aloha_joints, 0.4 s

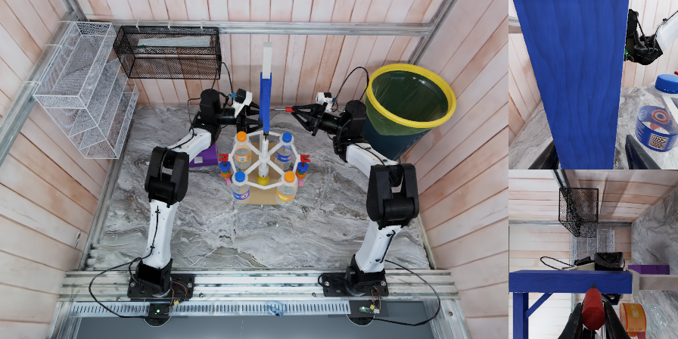R joints 5 111 73 38 -60 90, 490 -124 262, 44 90 1, 1 0 -100, 16. L joints -17 136 105 32 75 0, 494 -20 227, -4 -100 1, -100 4 -2, 55. Camera -130 20 947, 50 -1 -86, -1 -100 1
[-0.289, 2.375, 1.837, 0.560, 1.317, -0.008, 0.61, 0.082, 1.936, 1.276, 0.661, -1.046, 1.568, 0.18]

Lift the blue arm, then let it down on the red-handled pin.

[-0.292, 2.373, 1.839, 0.527, 1.295, 0.009, 0.54, 0.082, 1.936, 1.276, 0.661, -1.046, 1.568, 0.00]
